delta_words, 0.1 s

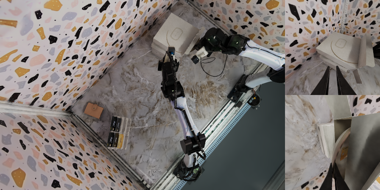R 306 951 434, -46 82 34, -64 -57 52, 5. L 137 893 363, 7 39 92, 100 -1 -7, 16. Camera 1164, 0 99 16, 100 0 0

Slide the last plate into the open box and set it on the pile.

R right 3 down 5 near 1 tipnear 1 tipright 1 close 5 L right 3 up 9 away 3 tipaway 2 open 1
